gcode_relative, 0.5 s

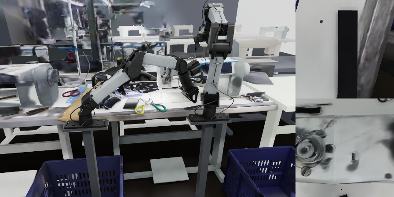R 272 -349 311, 49 0 -87, 2 -100 1, 85. L 145 -267 48, 13 -40 -91, -95 -32 0, 35. Camera -914 86 510, 92 -8 -38, -9 -100 -1

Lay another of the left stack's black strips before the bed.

T1 G91 G1 X0.0 Y0.0 Z0.0 A0.0 B0.0 C0.0 S86.0
T2 G91 G1 X-4.0 Y125.2 Z44.5 A5.7 B2.5 C13.0 S35.7
